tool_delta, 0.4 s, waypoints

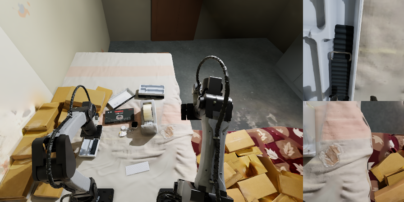R 192 539 370, 1 87 49, 100 -2 1, 93. L -304 780 367, 0 100 0, 100 0 5, 32. Camera 849, 1 78 63, 100 -1 0

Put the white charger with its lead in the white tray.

L550616490500499418492
